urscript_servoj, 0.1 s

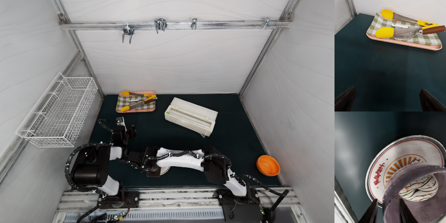R joints 77 130 111 -69 13 -9, 140 120 70, 21 -3 -98, 97 -8 21, 29. L joints -1 88 24 38 -7 -8, 387 317 85, 88 10 -46, 15 -99 6, 92. Camera -115 65 880, 62 -2 -78, -2 -100 0
servoj([1.3396, 2.2651, 1.9346, -1.2124, 0.2226, -0.1591]) # right
rq_move(173) # right
servoj([-0.0194, 1.5403, 0.4135, 0.6653, -0.1245, -0.1359]) # left
rq_move(0) # left

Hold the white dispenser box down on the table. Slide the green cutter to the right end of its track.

servoj([1.3426, 2.2671, 1.9845, -1.2706, 0.2182, -0.1473]) # right
rq_move(172) # right
